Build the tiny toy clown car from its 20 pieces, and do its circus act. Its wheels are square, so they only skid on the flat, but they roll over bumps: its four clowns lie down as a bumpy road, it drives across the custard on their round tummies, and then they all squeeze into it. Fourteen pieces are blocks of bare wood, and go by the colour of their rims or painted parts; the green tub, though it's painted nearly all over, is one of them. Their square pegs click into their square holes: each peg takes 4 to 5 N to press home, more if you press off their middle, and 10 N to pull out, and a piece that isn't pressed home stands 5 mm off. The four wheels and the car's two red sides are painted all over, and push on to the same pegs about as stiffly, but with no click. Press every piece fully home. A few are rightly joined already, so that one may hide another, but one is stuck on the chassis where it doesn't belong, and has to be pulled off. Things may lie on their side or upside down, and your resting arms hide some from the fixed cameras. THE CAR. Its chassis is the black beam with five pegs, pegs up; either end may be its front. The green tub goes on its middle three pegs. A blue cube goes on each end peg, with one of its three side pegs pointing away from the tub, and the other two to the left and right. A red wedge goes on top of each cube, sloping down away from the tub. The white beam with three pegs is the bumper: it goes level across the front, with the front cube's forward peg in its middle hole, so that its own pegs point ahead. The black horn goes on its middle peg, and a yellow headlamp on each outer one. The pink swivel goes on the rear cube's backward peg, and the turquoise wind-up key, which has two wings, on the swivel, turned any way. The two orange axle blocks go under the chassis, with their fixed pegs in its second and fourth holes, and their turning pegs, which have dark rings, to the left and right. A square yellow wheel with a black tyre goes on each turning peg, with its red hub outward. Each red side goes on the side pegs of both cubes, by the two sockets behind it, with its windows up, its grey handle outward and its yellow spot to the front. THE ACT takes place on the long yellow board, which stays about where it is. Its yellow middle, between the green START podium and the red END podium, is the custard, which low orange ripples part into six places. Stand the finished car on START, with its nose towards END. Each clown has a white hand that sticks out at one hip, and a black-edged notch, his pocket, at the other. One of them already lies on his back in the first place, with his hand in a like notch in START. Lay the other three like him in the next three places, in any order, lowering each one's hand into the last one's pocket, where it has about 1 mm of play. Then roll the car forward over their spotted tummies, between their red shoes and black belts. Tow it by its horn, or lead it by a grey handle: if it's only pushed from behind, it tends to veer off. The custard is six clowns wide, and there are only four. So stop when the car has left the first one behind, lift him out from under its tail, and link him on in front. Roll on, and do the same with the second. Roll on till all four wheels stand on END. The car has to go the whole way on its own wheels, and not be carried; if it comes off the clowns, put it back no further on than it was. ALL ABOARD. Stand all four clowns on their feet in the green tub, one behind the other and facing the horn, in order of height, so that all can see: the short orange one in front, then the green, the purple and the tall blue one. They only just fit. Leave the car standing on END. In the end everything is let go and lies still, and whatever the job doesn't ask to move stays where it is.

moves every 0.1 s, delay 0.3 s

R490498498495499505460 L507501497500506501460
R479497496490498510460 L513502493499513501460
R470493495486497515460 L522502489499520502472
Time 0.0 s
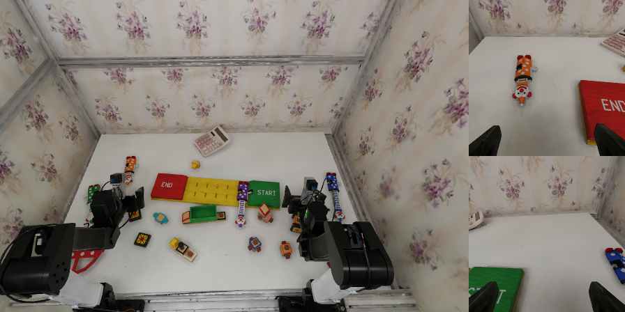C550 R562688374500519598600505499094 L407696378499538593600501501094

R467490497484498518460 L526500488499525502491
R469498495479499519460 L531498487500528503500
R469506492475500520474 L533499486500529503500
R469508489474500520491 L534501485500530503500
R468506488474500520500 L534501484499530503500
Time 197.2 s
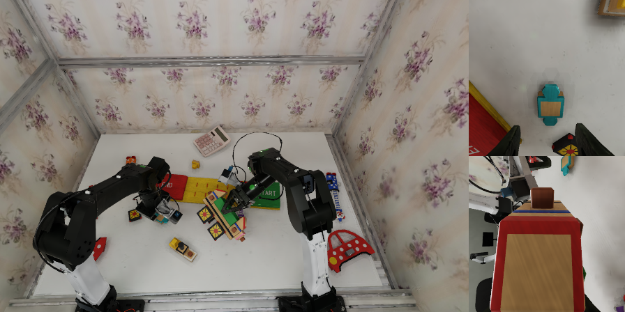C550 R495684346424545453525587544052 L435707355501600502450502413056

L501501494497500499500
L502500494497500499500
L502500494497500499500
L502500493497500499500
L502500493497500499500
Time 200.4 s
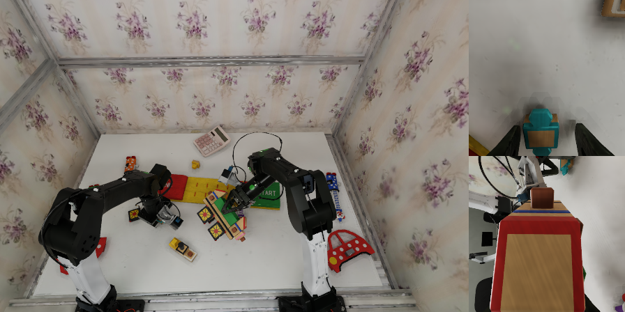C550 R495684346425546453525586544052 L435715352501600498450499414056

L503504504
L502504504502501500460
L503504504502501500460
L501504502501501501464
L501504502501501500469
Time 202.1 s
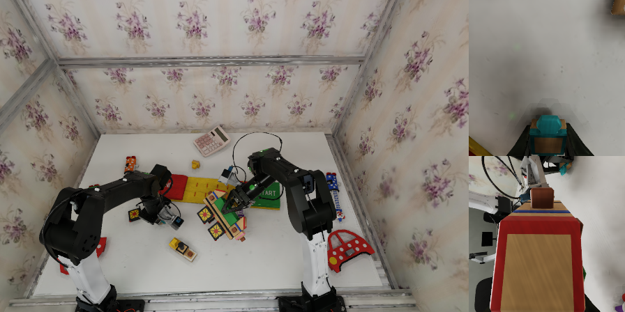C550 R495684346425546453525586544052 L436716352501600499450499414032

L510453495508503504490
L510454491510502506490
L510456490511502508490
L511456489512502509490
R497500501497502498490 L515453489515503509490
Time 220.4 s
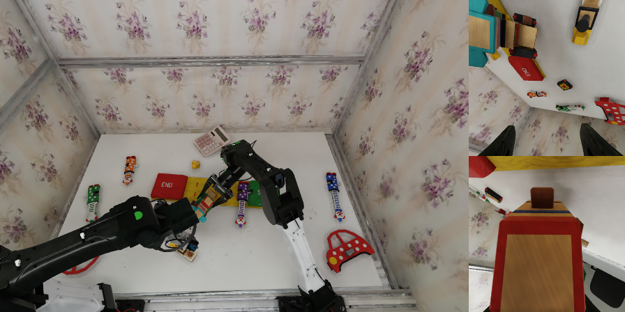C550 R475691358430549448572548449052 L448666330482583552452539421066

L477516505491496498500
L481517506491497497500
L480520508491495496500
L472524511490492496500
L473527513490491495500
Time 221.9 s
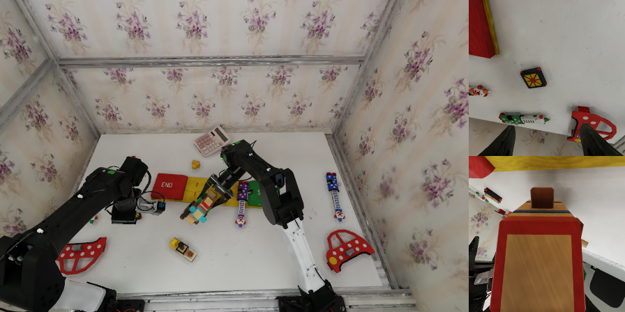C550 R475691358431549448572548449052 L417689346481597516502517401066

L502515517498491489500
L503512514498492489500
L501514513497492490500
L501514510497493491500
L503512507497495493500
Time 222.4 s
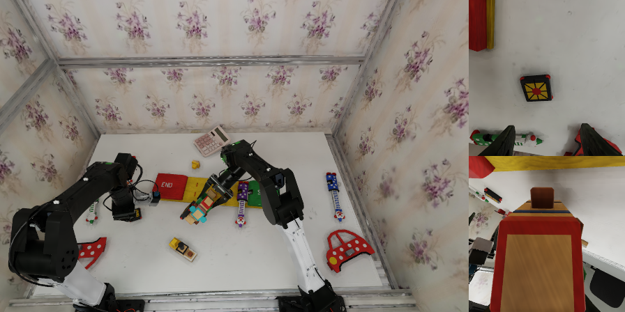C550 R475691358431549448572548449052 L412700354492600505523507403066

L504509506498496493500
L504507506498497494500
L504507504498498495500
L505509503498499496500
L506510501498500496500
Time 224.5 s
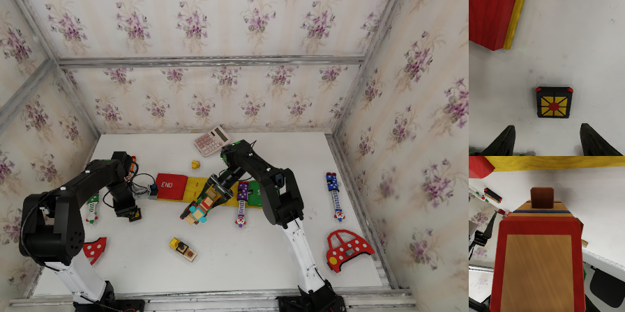C550 R475691358431549448572548449052 L410706359499600503533503406066

L502503495
L502503495
L502503495
L502503495
L502503495
L502503495
L501502496
L501501497
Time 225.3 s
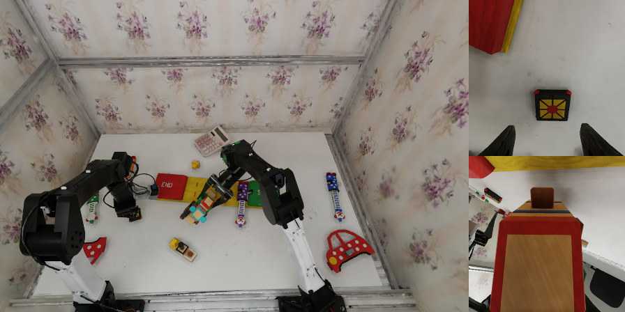C550 R475691358431549448572548449052 L411706359501600502533502406066

hold
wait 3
R501497499505498504490 L502506499
R502493499510495507490 L503513499499502500500
R504488499517493511490 L503518500
R504480501522492515490 L502520504
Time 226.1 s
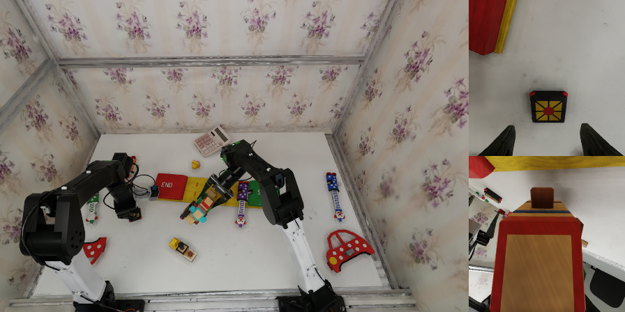C550 R475692358431549448572548449052 L411707358501600501533501406066

R504473501526491518490 L502517506
R504469501529490519490 L502513508503501500500
R503467501531490520490 L502510508504501500500
R502467501531490519490 L502509508504501500500
R502468501531490519490 L502506507503501500500
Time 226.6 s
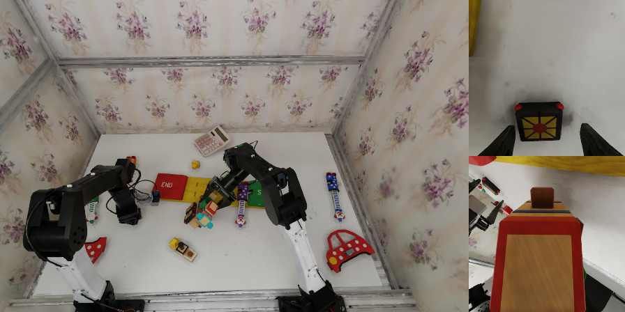C550 R478692356430549448570560462052 L411714356501600497533497406066

R502469501531490519490 L502503507
R503471500531490519490 L501502507
R503471499531490519490 L502503507
R503471499531490519490 L502502507502501500460
R503470499532490519490 L502502507502501500460
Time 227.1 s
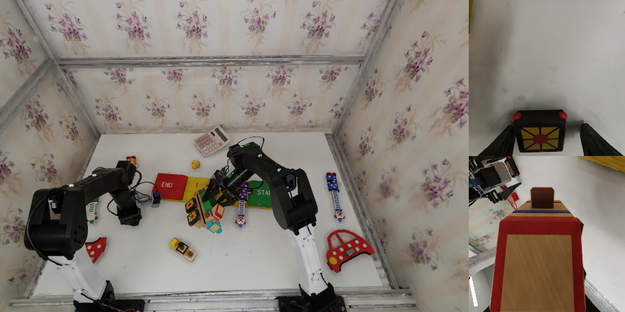C550 R480686355427550454561579490052 L411716356501600498533498406066

R502470499532489519490 L502502504501501500460
R502470499532489519490 L502502503501501500460
R502471499532489519490 L502502503501501500460
R503472497532490519490 L502502503501501500460
R503472496532490519490 L502499503
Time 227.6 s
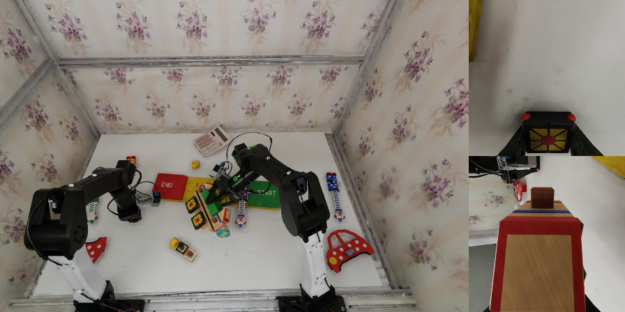C550 R483681352424551459547586520052 L411716357501600500533499405043

R503471496533490519490 L502495503
R502471497533489519490 L501483503
R501472498533489519490 L501470503
R501474498533489519490 L503459504502495499490
R501475497533489519490 L505451506505488499490
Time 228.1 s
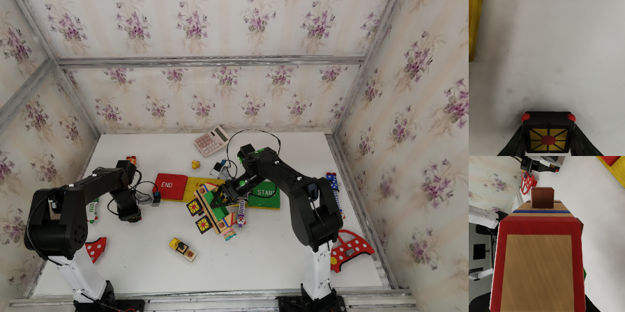C550 R487677348421551464529581552052 L411716357501600499533499405043

R499475498533489519490 L507451504507481498490
R497475500533489519490 L509454503507476498490
R494476501534489519490 L509458503507473497490
R493477502534489518490 L509461504507472497490
R491478504534489518490 L508461505508471496490
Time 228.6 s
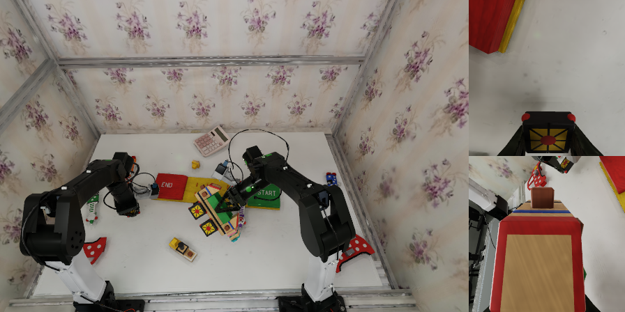C550 R489676345419550469513566574052 L412705358502600501542500409043

R489479506534489518490 L508461505509471496490
R487480508534488518490 L508460506509470497490
R485481509534488517490 L508460507509470497490
R483481511535488517490 L508460507509470497490
R480482511535488517490 L507461507510470497490
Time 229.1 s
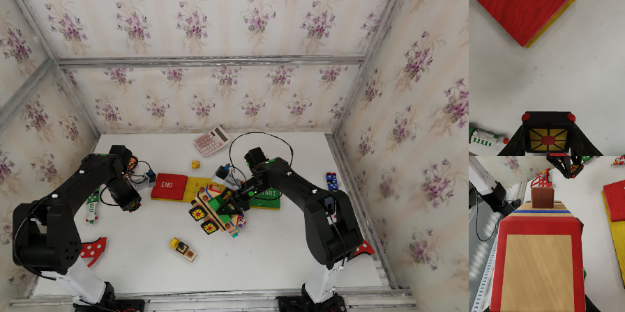C550 R490676345417549474496541591052 L415695359504600507568503427043

R477484512535488517490 L506461506510470497490
R475485515535488517490 L505460506510469497490
R473487519535489516490 L504460506510469498490
R471490521534489516490 L503460507511469498490
R468495523534489515490 L503460506511469499490
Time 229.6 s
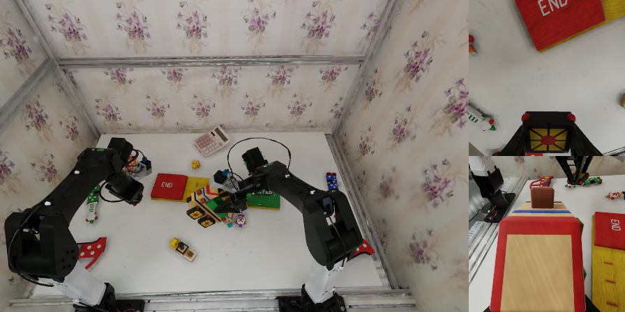C550 R486677348414547479482509598052 L419685360504599514588503453043

R466495524534490515490 L502460506511469499490
R464492525535490516490 L501462506510471499490
R463488526537490516490 L499464505510474499490
R462485527538491517490 L498469503509478500490
R460483527539491517490 L497472503508481501490
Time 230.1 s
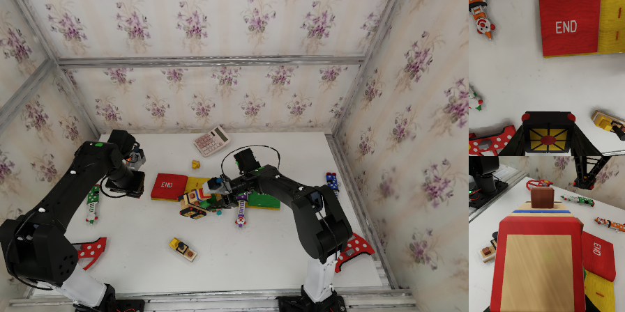C550 R478681353412543482470478593052 L422675361502598520599501485043

R460481526539492518490 L497475503508485501490
R460480526539493518490 L496476504508488501490
R461480524540494518490 L495480504508491502490
R461479523540494518490 L495481504507494502490
R461478521540495519490 L496482505507496502490
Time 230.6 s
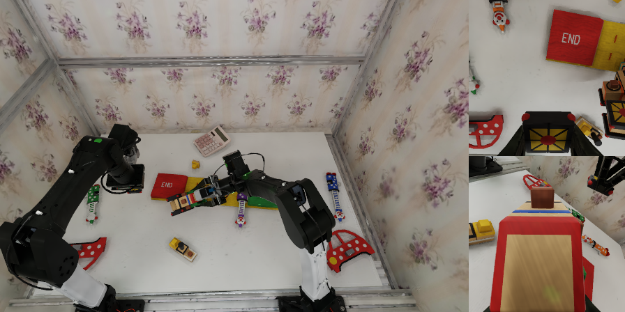C550 R468687358409538483464448578052 L424670362499597523600499506043

R461477520540495519490 L495482505508497502490
R462477520541496520490 L496483505508497503490
R463476520541497520490 L496484505507497503490
R465474517540497521490 L496484505507497502490
R465474514540498521490 L495483505507498502490
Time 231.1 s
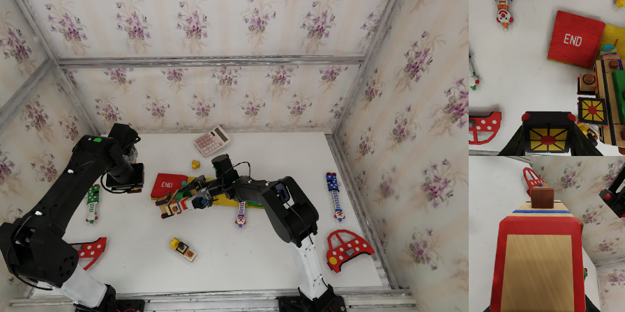C550 R456692361406531484465423554052 L423669362498597523599499511043

R465474509540497522490 L495483505507498502490
R465473506539498522490 L495483506507498502490
R467470505539498523490 L496483506508498502490
R469469504539499524490 L496483506508498502490
R473466504537500523490 L494493509508498502490
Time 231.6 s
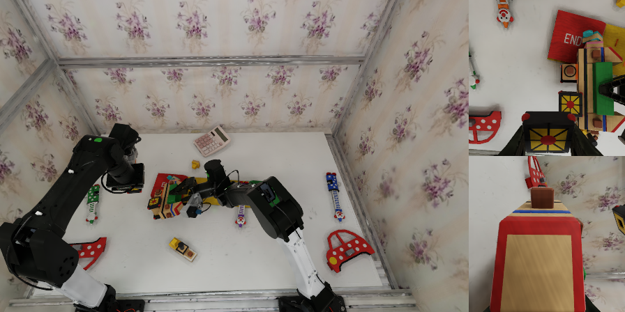C550 R447696363404522485474407525052 L424669361498597523599500511043

R478465504532501522490 L492501511508497502490
R482464504528502520490 L492506513507497502490
R485462506524503518490 L493502512507497502490
R487463506521503516490 L493499515509498502490
R487464506519503516490 L493500514508498502490
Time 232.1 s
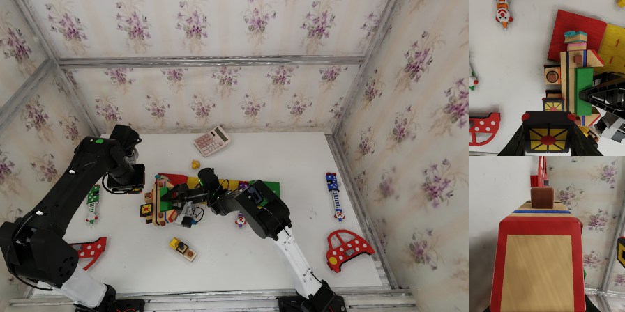C550 R439699361402513484487401497052 L424671362498597522599500511043

R488466506518503515490 L493501513507498502490
R488468505517503514490 L493499513507498502490
R489469504515504513490 L494497512507498502490
R489468504516504513490 L494499511506498503490
R489468504516504514490 L494500511506499503490
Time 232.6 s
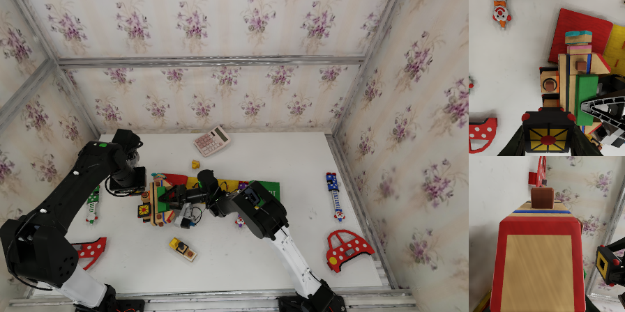C550 R437699361402509483493401487052 L423675363498597523599499512043

R489469504516504514490 L494501511506499503490
R490470505515504513490 L494499511506499503490
R491469506514504513490 L494496510506498503490
R491467507513504512490 L494494510506498503490
R491466507512504512490 L494494509505498503490
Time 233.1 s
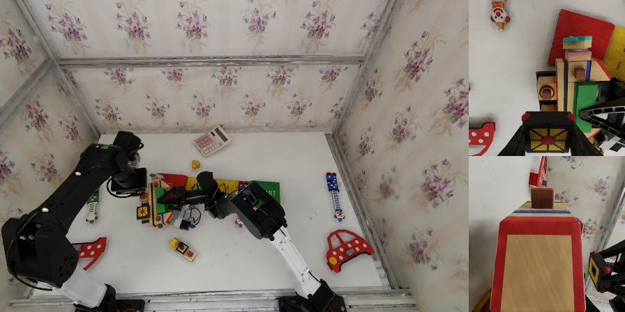C550 R436699360402508483496402482052 L423678364498597524599499512043

R491467507512504512490 L493494508505498503490
R492468507512504512490 L493494508505498503490
R492468507512504512490 L493494508505498503490
R492468506511504512490 L493494508505498503490
R492468506511504511490 L494494508505498503490
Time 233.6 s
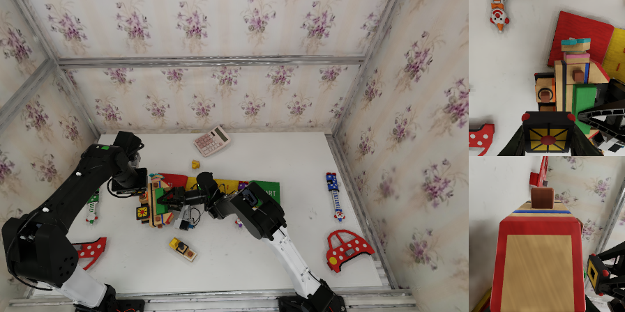C550 R436699360402507483496402481052 L423678364498597525599499512043

R492468507511504511490 L494495507504499502490
R492468506511504511490 L496495505503499502490
R492468506511504511490 L497496504503499501490
R492468506511504511490 L498496504503500501490
R492469506511504511490 L498496503
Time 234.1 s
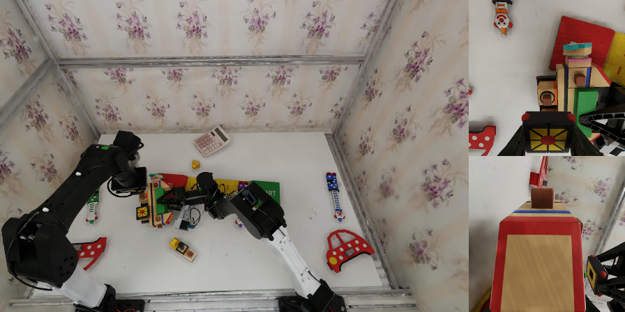C550 R436699360402507483497402480052 L422678366497596527599500513043

R492468506511504511490 L498496503
R493470505511503511490 L498496502
R494472505510503510490 L498496502
R495473505510503510490 L498496502
R495473505509503510490 L498496502
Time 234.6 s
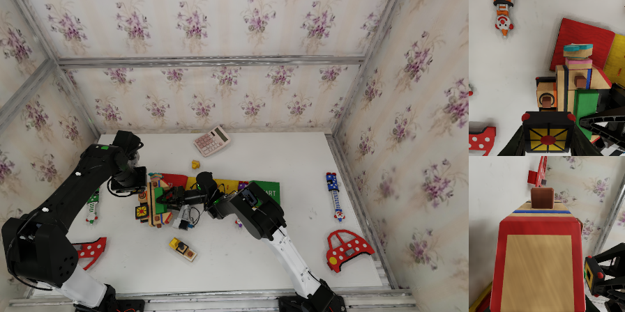C550 R435698360402506483498402479052 L422678366496596527599500513043

R495474505509503510490 L498496502
R495474505509503510490 L498496502
R495475505509503509490 L498496501
R495475505509503509490 L499497501
R495476505509503509490 L499497501
R495476504508503509490 L499497500
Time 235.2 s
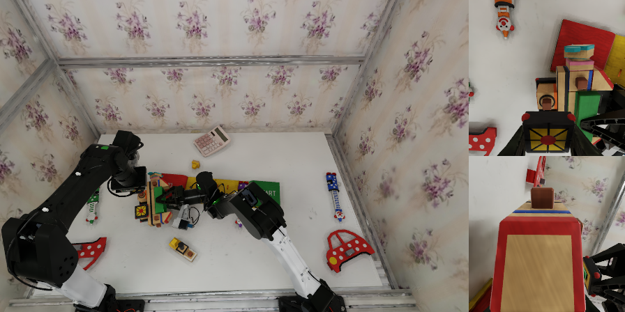C550 R435697361402505483499402478052 L422677366496596528599500513043

R495476504508503509490 L499500500500499500490
R495476505509503509490 L500503500500499499490
R495476505509503509490 L500506500499498498490
R495476505508503509490 L500508500499498498490
R495476504508503509490 L501509500498498497490
R495476504508503509490 L502510500498498497490
R495476505508503509490 L503511501498498496490
R495476504508503509490 L503512501497498496490
R495476504508503509490 L503513501497497496490
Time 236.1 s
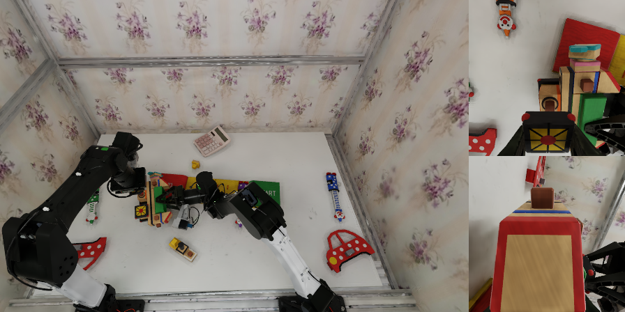C550 R435697361402505483499402478052 L421679366496596527599501514043

R495476505508503509490 L504514501497497496490
R495476505508503509490 L504515500496497496490
R495476504508503509490 L504514500496497496490
R495476504508503509490 L504511501497498496490
R495476504508503509490 L504508500498498497490
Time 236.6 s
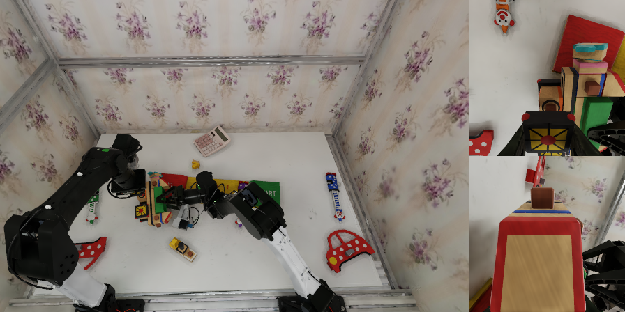C550 R435697361402505483499402478052 L421682366497597526599499515043

R496476504508503509490 L504506500498498497490
R495476504508503509490 L504505500498499497490
R496478504508503508490 L504505499498499497490
R496479504507502508490 L503505499498499498490
R497480503507502507490 L503505500498499498490
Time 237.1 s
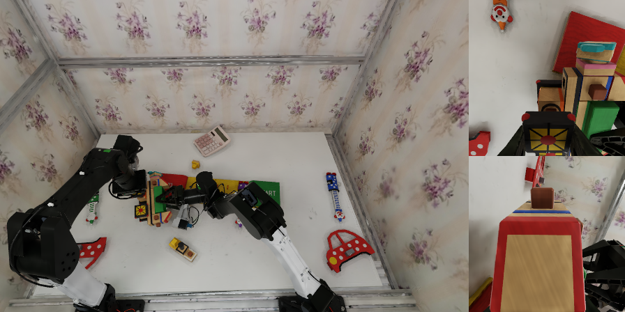C550 R435696361401504484500403477052 L421684367498597525599498517043

R497480503507502507490 L503505499498499498490
R497481503507502507490 L503505499498499498490
R497481503507502507490 L503505499498499498490
R497481503507502507490 L503505499498499498490
R497481503507502507490 L503505499498499498490
R497481503507502507490 L503505499498499498490
R498482502506502507490 L503505500
R498485501505501506490 L502504500
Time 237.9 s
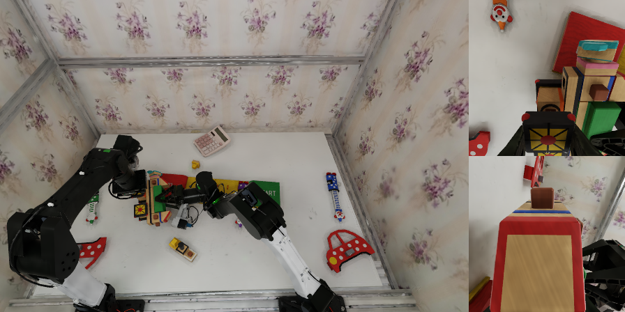C550 R435696361401504484500403476052 L421684367498597525599498517043

R499486501505501505490 L502503499
R499486501504501505490 L502503498
R499486501504501505490 L502503497
R499486501504501505490 L502503497
R499486500504500505490 L502503497
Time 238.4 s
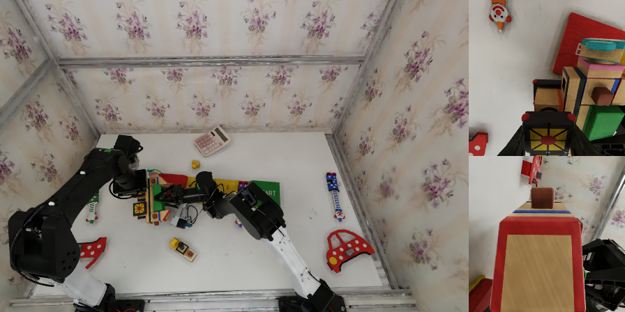C550 R434695362401502486501403475052 L421685367498597525598497518043

R499486500504500505490 L502503497
R499486500504500505490 L502503497
R499486500504500505490 L501503497
R499486500504500505490 L501503497
R499486500504500505490 L501503497
R499486500504500505490 L502502497
R500486501504500504490 L502502497
R500487501504501504490 L502502496
R500487501504501504490 L501502496
R500487501504501504490 L503500497499501499490
R500487501504500504490 L504497498501502500490
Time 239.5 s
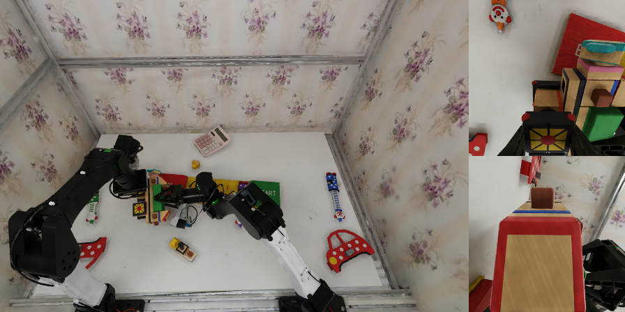C550 R434695361401502486502403475052 L421685367498597525598497518043

R500487501505501504490 L503494498502503500490
R500487501504500504490 L503492499503503501490
R500487501505500503490 L502492498503503501490
R500489501504500503490 L501493498502503501490
R500490501503500502490 L501493498502503500490
R500490501503500502490 L501493498502502500490
R500490501503500502490 L502493498502502501490
R500490501503500502490 L502493498502502501490
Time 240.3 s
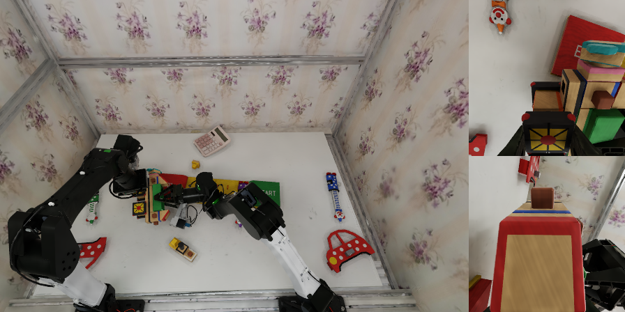C550 R434694362401501486503404474052 L421684368499597526598497518043

R500490501503500502490 L501493498
R500490501503500502490 L501493498
R500490501503500502490 L501493498
R500490501503500502490 L501493498
R500491501503500502490 L502494498
R500493500 L502497498
R500496500 L502499498
R500497499
R500497500 L501501499
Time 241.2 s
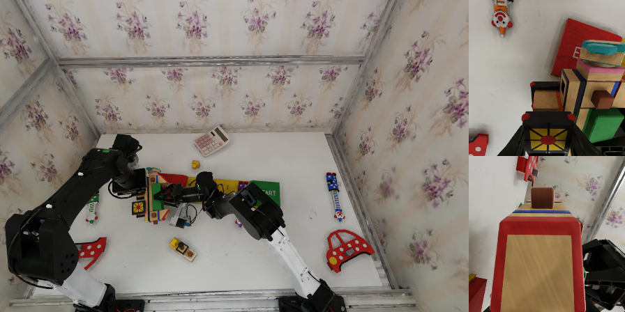C550 R434692362401499486505404471052 L421682368498596528598497517043

R500497500 L501501499
R501497500 L501501499
R500497500 L501501499
R500497499 L501501499
R500497499 L501501499
R501497500 L501501499
R501497500
R500497500
R500497499
R500497500
R501497500 L501498499500501500490
R501497500 L501495499502501501490
R500497500 L500492498503501502490
R500497499 L500489498503500503490
R500498500 L500491499503500502490
L500493500
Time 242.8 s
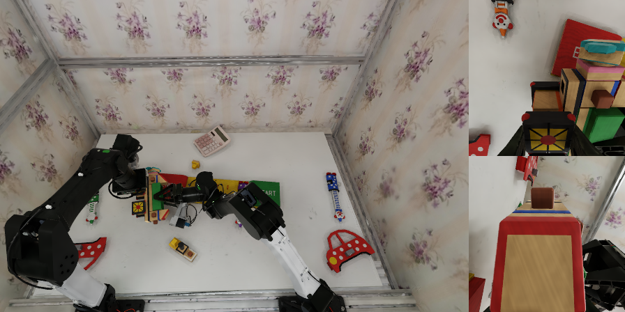C550 R434692362401499486506405471052 L421682367497596529599499515043

L500495500
R500501500497501498490 L500495500
R500501500497501498490 L500495500
R500501501498501498490 L500495500
R501501501498501498490 L500495500
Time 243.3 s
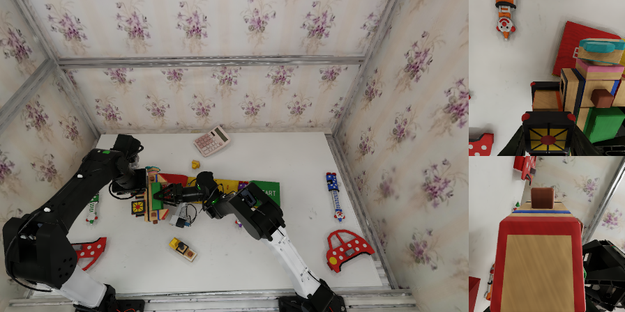C550 R434691362401498485507405469052 L421681367495595530599500515043

R501501501497501498490 L500495500
R501501501497501498490 L500495500
R500502501497501498490 L500495500
R500502501497501498490 L500496500
R500503501497501497490 L499498501
R501504501496501497490
R501504501496501497490
R501504501496501497490
R500504501496501497490
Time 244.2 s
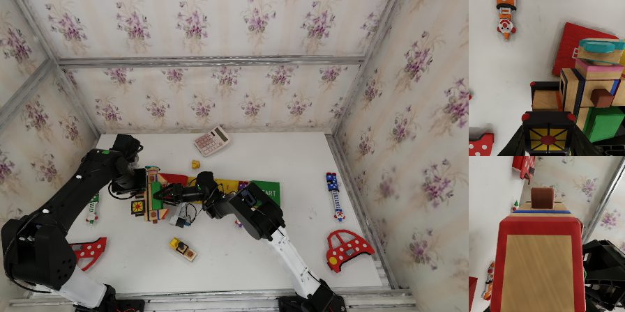C550 R434691362401497485508406468052 L421680367495595531599500515043

R500504501496501497490
R500504501496501497490
R500504501496501497490
R500504501496501497490
R501504501496501497490
R501504501497501498490
R501504501497501498490
R501504500498501498490
R501505500498501498490
R501505500
R501505501
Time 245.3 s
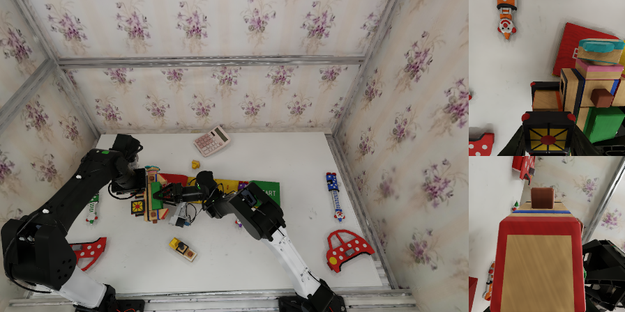C550 R434690362401498485507405469052 L421680367495595531599500515043

R501505500
R501506500 L501497500
R501505500 L500494499501499500490
R501506501 L500492498502499501490
R501507501 L500491498503499501490
R501508501498501498490 L500492498
R501509501497501498490 L501493499
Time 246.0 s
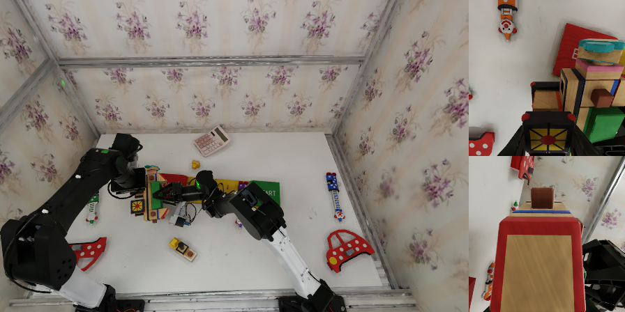C550 R433690362401498485507405469052 L421679367495595531599500515043

R501511500497501498490 L501495499
R501511500497501498490 L501496500
R501511500497501498490 L501496500
R501511501497501498490 L501496500
R501511501497501498490 L501496500
R501511501497501498490 L501496500
R501511500497501498490 L501496500
R501512500497501497490 L501497500
R501512501496501497490
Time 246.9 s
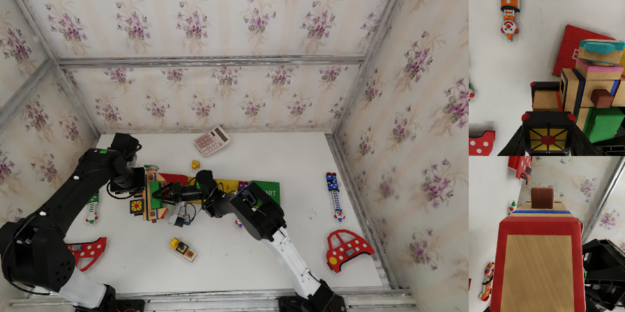C550 R433688361401497485508405468052 L421678367495595532599500516043

R501513501496501497490
R501513501496501497490
R501513501496501497490
R500513500496501497490
R500513500496501497490
R500513501496501497490
R501513501496501497490
R501513501496501497490
R501514501496501496490
R501514501496501496490
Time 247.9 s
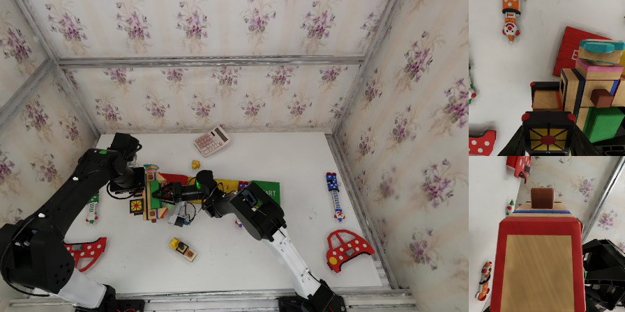C550 R433688361401496485509406467052 L421677366494594533599501516043

R500514501496501496490
R500514501496501496490
R500514500496501496490
R501514501496501496490
R501514501496501496490 L500498500
R501514501496501496490 L500495499501500501490
R500514500496501496490 L500492498502500502490
R500514500496501496490 L500490498502499502490
R501512500496500497490 L499492498
R501507498 L496497499
R501505496 L494501501499498502490
R501504496 L495501501
R501504496 L495500502
R501504496 L495501502
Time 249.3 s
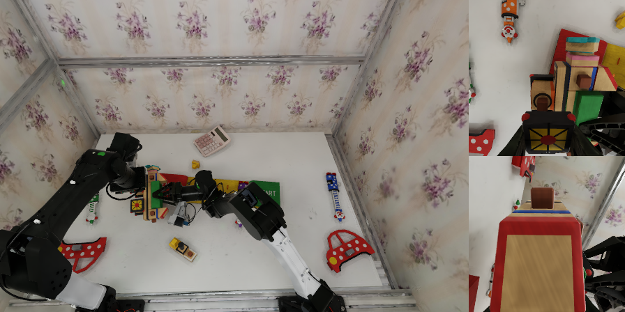C550 R433690362401499488504404471052 L423674365495593536599500515043

R501503496 L494501502
R501504496 L494501502
R501504496 L494501502
R501503496 L494501502
R501503496 L494501502
R501503496 L495501502
R501504496 L497500501
R501504496 L498501501
R501503496 L498502501
R501503496 L499503501
R501503496 L499503501
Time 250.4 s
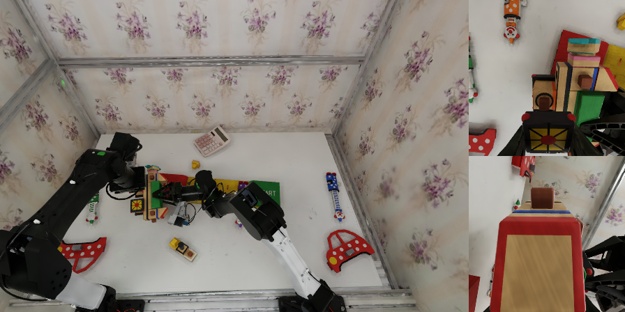C550 R433690362401499488504404472052 L422674366494593536599501516043

R501503496 L499503501
R501503496 L499503501
R501503496 L499503501
R501503497 L499503501
R501504498 L499503501
R501504499 L499503501
R501505499 L499502500
R501505499
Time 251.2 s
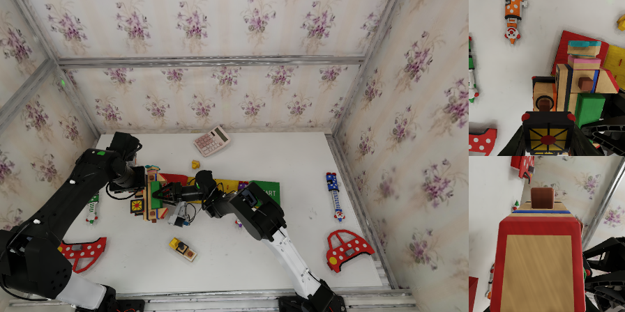C550 R433690362401499487505404471052 L422674366493593536599501516043

R501505499
R501505500
R501505499 L498502501499500500490
R500505500 L496504502498500500490
R500505500 L496505502498500499490
R500505500 L497506502497501499490
R500505500 L499505502497502498490
R500505500 L501506502497502498490
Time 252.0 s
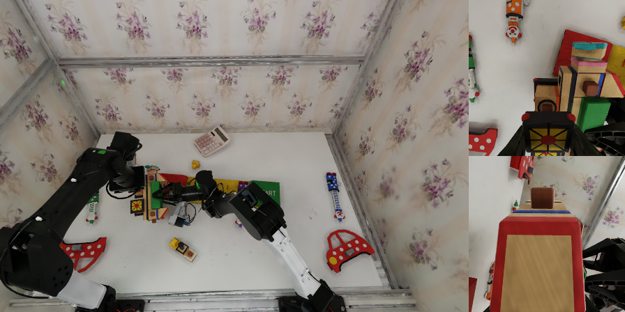C550 R433690362401498486506405471052 L421675366492594535599502517043

R500505500 L502504501498502498490
R500503500 L503503500499502498490
L504501499499502498490
L504501499499502498490
L504501499499502498490
